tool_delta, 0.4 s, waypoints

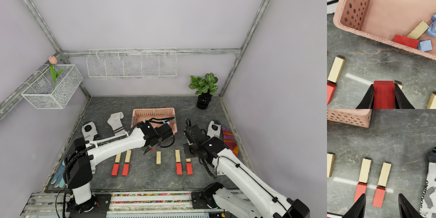R 139 657 263, -8 93 37, 98 0 22, 50. L -84 676 315, -17 90 39, 94 3 35, 29. Camera 790, 0 77 64, 100 0 0

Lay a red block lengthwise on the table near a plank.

R500500500501500499500 L440479493486502522471
